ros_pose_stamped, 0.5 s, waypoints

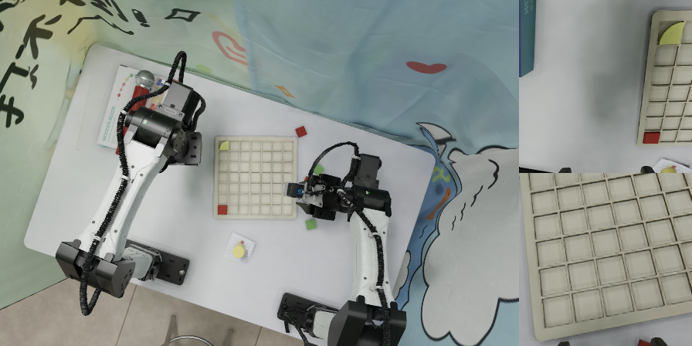R 292 -88 78, -11 61 -78, 99 14 -3, 45. L 291 203 162, -8 -4 -100, 29 -96 1, 39. Camera 272 18 1034, 4 1 -100, 31 -95 0
right_pose: {position: {x: 0.2920, y: -0.0881, z: 0.0779}, orientation: {x: -0.621, y: -0.711, z: -0.207, w: 0.257}}
right_gripper: {position: 0.0445}
left_pose: {position: {x: 0.2915, y: 0.2028, z: 0.1623}, orientation: {x: 0.988, y: 0.148, z: -0.042, w: 0.012}}
left_gripper: {position: 0.0389}

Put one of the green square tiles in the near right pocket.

right_pose: {position: {x: 0.2760, y: -0.1264, z: 0.1001}, orientation: {x: -0.715, y: -0.638, z: -0.178, w: 0.223}}
right_gripper: {position: 0.0436}
left_pose: {position: {x: 0.2643, y: 0.2481, z: 0.1648}, orientation: {x: 0.993, y: 0.093, z: 0.025, w: 0.075}}
left_gripper: {position: 0.0393}
